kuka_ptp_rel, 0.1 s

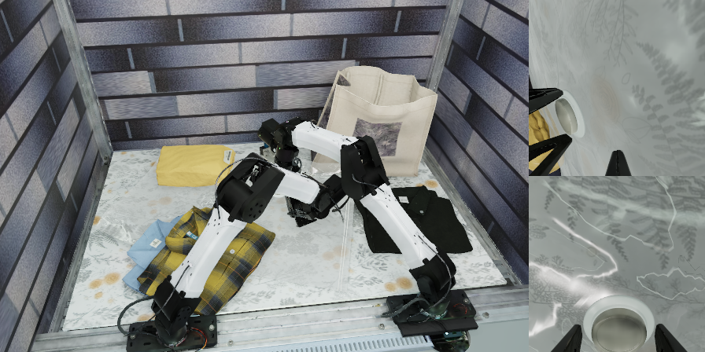R joints 34 149 139 -68 1 9, 453 1 30, 16 10 -98, 41 -91 -3, 55. L joints -56 135 95 -34 -49 21, 378 -27 13, 73 27 -63, -59 -22 -78, 0. Camera -498 152 874, 76 -9 -64, -11 -99 0

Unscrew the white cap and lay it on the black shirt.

R: PTP_REL {A1 -0.06, A2 -0.74, A3 -1.09, A4 0.79, A5 -0.08, A6 -0.05}
R: GRIP(42.9)
